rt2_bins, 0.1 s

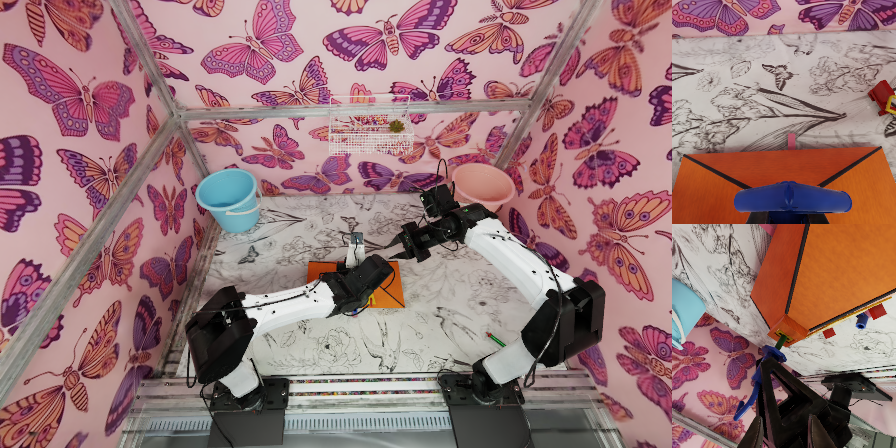R 301 -81 228, 10 68 -72, -81 -37 -46, 24. L 310 14 179, 86 -6 -51, -7 -100 0, 16. Camera -118 65 872, 63 0 -78, -2 -100 -2

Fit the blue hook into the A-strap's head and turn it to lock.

0 128 128 128 128 128 128 188 128 128 126 128 128 128 218
